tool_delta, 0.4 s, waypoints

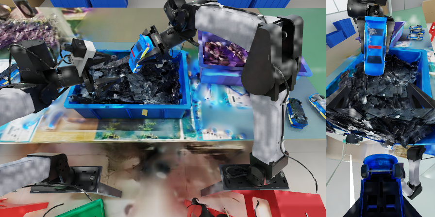R -78 325 416, -89 29 -35, 43 24 -87, 50. L -160 339 371, 87 16 47, 43 21 -88, 91. Camera 556, 1 84 54, 100 -1 0

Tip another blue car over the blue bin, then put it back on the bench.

R483502500499490503457 L498499506501501500501
